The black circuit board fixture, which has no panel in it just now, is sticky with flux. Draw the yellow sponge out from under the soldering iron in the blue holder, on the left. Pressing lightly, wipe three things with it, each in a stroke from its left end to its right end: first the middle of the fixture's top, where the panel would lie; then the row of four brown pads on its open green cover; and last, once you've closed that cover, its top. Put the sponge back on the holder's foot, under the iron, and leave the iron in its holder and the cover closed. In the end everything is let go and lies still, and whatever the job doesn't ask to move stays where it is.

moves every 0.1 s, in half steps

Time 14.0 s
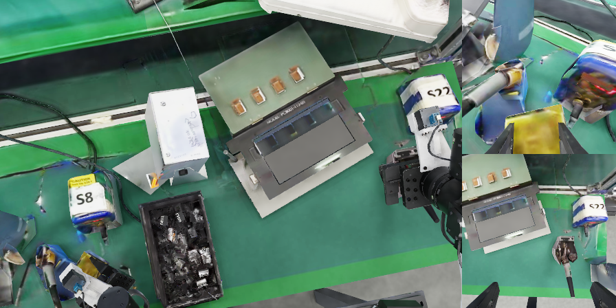C579 R574718292488588546597502522094 L425774248435549557564496576044

L533464514480546490500
L541462516480554490500
L549436518483560493500
L560420523487566494500
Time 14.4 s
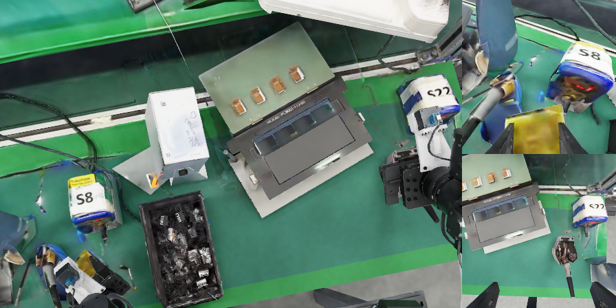C579 R574718292488588546597502522094 L427766250447555564577500564044

L578426518486564492500
L588438511484560491500
L598452501484550489500
L603460496484542489500
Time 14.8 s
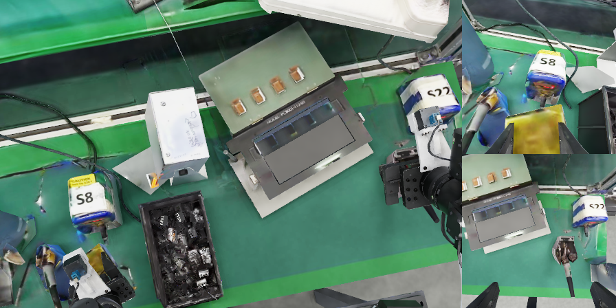C579 R574718292488588546597502522094 L435755252462558572589501546044

R503506511503496503500 L607468497484532489500
R505512524505494506500 L601468498488520492500
R507522548511486512500 L587474500490506493500
R508526567516480515500 L572480504491492495500
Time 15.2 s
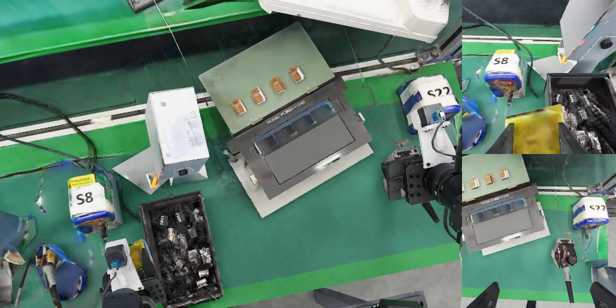C579 R576721295485587547597504523094 L456750255482564575597500523044

R506532581520474518500 L559484511493482496500
R504528588523470521500 L551484517494476498500
R499524591527466522500 L547480524501470498500
R499520591529466521500 L543476531504468499500
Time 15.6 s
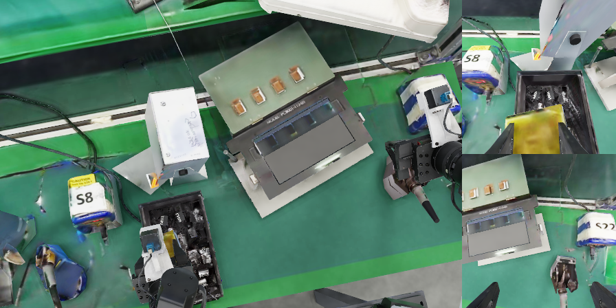C579 R580729306473582550594511532094 L469750259482569571597501523044

R497520589531466521500 L546476534506470500500
R497520589531466521500 L548476537509472498500
R498520587531466523500 L549476539509474498500
R498520587531466523500 L553476540511474499500
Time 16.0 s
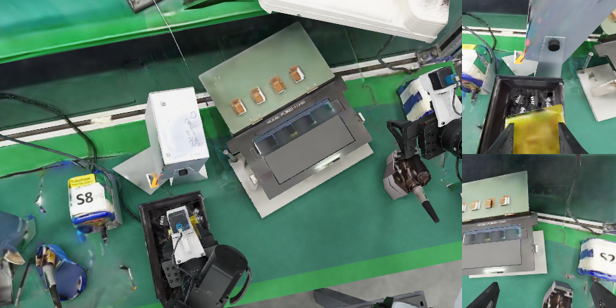C579 R582735319459574554588517545094 L480751267476570567595503531044

R499520583529468523500 L556474543511476499500
R500518581529468523500 L559478542509478498500
R502512582531468523500 L557480539508480500500
R505504585533468522500 L557480539506480500500
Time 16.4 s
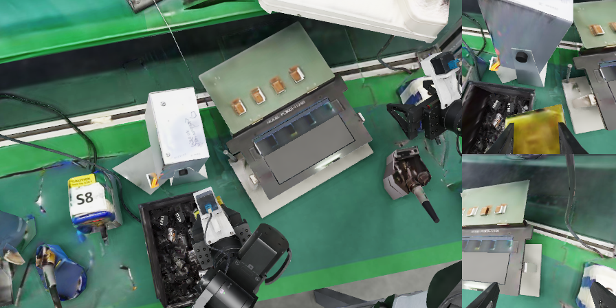C579 R584743329446566553581522555094 L490750274472569567593501538044

R503496576532472520500 L558482537506482502500
R501492563530474519500 L556486537503484503500
R493482538523480513500 L556490537505486504500
R492476521518486509500 L555492539505490504500
